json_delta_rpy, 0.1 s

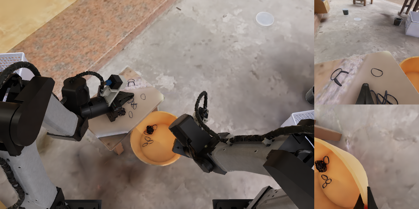R 211 -85 112, 38 16 -91, -25 -93 -27, 3. L 349 86 170, 49 -79 -36, -85 -53 1, 0. Camera 0 -1 862, 42 0 -91, 0 -100 0

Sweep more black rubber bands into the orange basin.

{"right": {"grip": 0.00}, "left": {"position": {"x": -5.2, "y": -4.8, "z": 0.0}}}
